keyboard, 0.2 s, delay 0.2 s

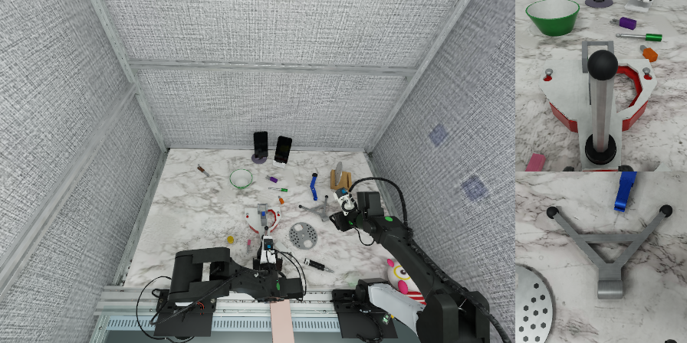R 335 766 380, -21 82 53, 93 0 37, 52. L 50 799 274, -3 33 94, 100 0 3, 25. Camera 882, 2 79 62, 100 -2 0

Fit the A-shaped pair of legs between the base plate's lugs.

-
